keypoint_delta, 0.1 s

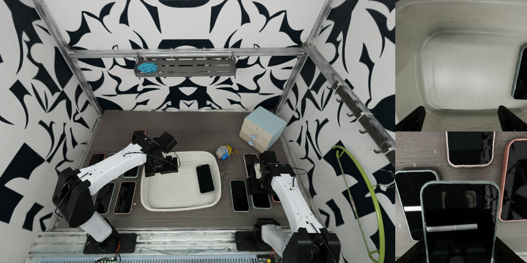R 271 796 311, 4 99 13, 100 -4 -2, 74. L -146 760 382, 6 99 14, 99 -7 13, 90. Camera 885, 0 78 63, 100 0 0

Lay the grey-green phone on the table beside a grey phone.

R524528495502495508474503514 L538496506507500494499503489
